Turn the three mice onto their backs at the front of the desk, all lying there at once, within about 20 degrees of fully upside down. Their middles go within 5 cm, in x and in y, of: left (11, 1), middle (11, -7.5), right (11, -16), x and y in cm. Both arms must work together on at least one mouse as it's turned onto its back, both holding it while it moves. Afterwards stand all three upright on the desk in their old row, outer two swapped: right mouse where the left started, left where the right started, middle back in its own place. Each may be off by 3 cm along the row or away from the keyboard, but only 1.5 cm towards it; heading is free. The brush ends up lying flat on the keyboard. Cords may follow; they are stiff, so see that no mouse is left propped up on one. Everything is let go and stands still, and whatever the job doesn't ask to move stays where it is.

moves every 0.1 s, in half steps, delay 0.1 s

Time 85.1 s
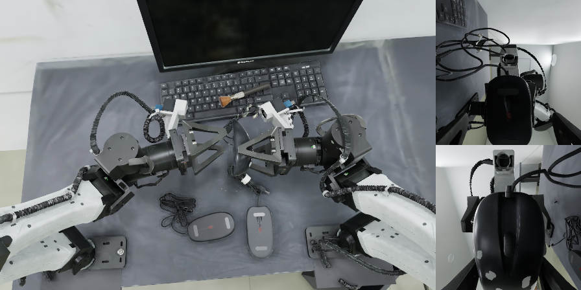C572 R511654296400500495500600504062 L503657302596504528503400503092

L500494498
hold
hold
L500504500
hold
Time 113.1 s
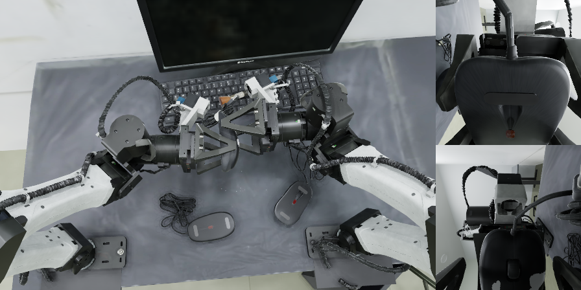C572 R504650306400504495504600508094 L508654296600503497503400502061

hold
hold
hold
R500500500500500500460
R500500500500502500460
R500500500500500500474
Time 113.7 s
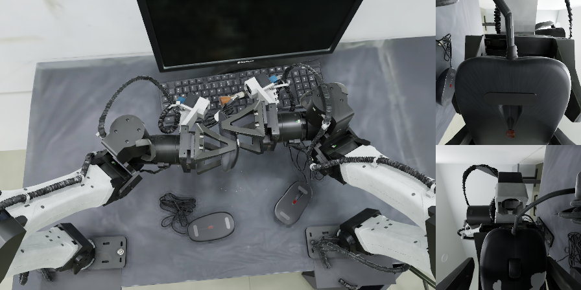C572 R504651306400505494504600506062 L508653296600502497502400501061

R500496500502500502487 L500504500
R500496500502500502487
R500496500502500502487
L500504500498500502523
L500504500498498502523
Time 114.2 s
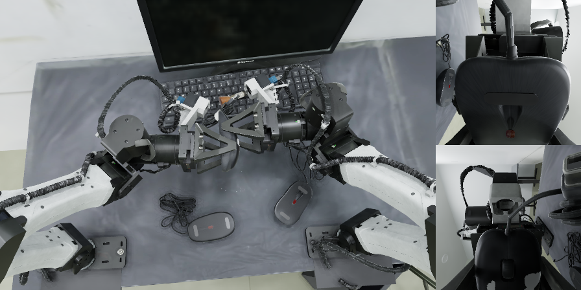C572 R504651306400504494504600507062 L508654296600502497502400501066

L500502500498500502517
hold
R502506498 L500496500
R502506498 L500494500
R502506498 L474494501504492496500
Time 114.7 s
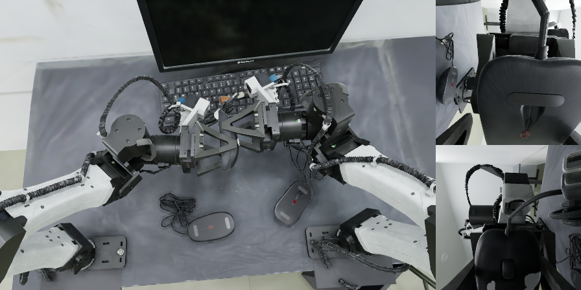C572 R504649306400503494503600508062 L508655296600504497504400503083

R502506500 L450492502506486496500
R500510502498502494490 L422494506504478498500
R500512506498502490490 L409496514504474502500
R500512508499502486490 L415502516500474506500
R501510514501502480490 L419516520495476512500
R499506520505504476490 L419530522487478519500
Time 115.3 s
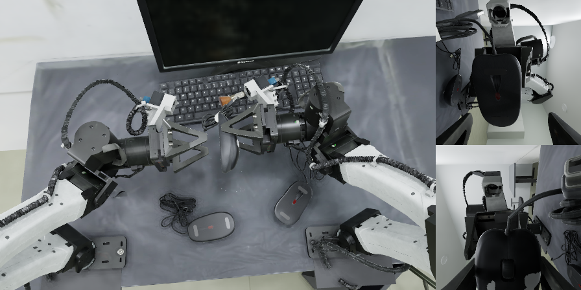C572 R504653306401509494509600505062 L492651300599502515502400498083

R501502520505504478490 L433534517485484519500
R503512522505506472490 L433538513481484521500
R505520526504506466490 L429534513481486523500
R505518526505508468490 L437524513485488519500
R505526528502506464490 L437512513489488519500
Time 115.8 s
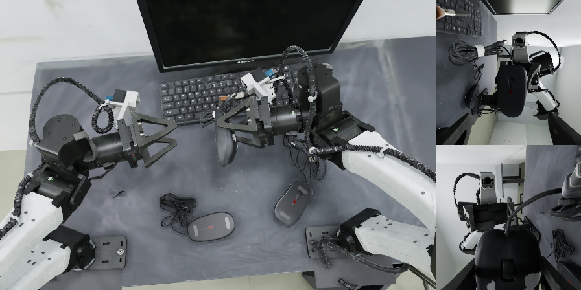C572 R503652310403523494522597508062 L476655307593516532514401508083

R507542528498508456490 L434512511489488519500
R507540526498506458490 L436508511491488516500
R509538522498506458490 L432506511491486516500
R509540518498504456490 L432510509489486517500
R509538520498504456490 L430508511489486515500
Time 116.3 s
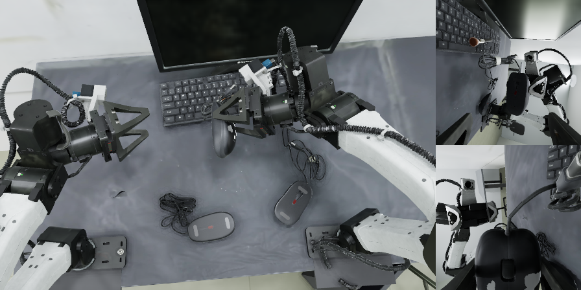C572 R502657315410543497543590506062 L462657313585529544524404516083

R509536520500504456490 L430508511489486517500
R513536519500504454490 L429512513487486517500
R513534517498504456490 L434512511487488515500
R515538523498504452490 L440510509489488513500
R517542525497504446490 L446510507489490513500
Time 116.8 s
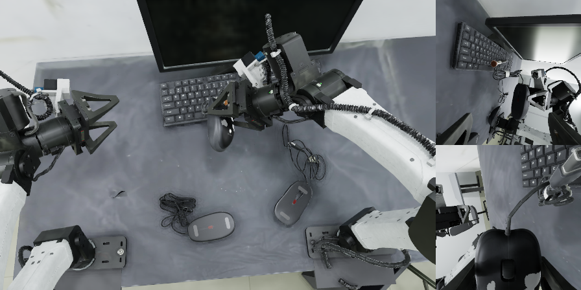C572 R501662320422562499562578505062 L446658318574540553532408525083

R517544527497504440490 L466508502492494508500
R521544527497504438490 L482506499494498504500
R531548517497504436490 L496506494
R541552510495506434490 L498502496
R557560487495506432490
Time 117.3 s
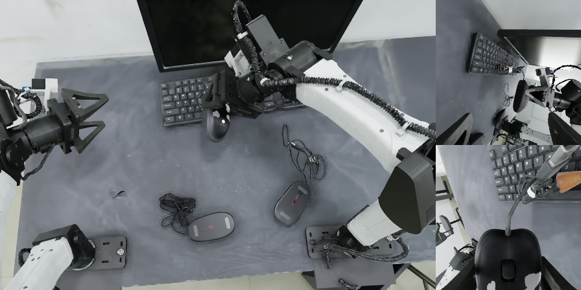C572 R500668327444583500583556503062 L442659318572544554535410528083

R571564473495506432490 L496498498
R584566454495506434490 L496498500
R590566448495508436490
R584562450493508444490
R588564448494508448490
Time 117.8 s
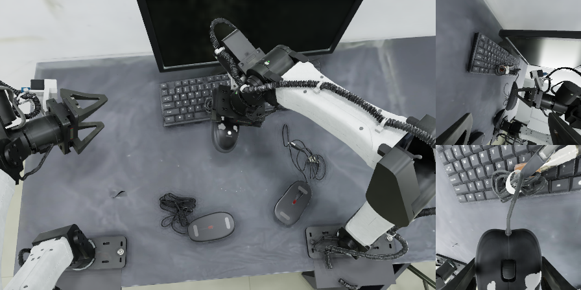C572 R507679321471596500596529503062 L442659318571545554534411529083

R586560450496508452490
R588562448496508454490
R578554456500506464490
R567544469503506472490
R555532479507506480490
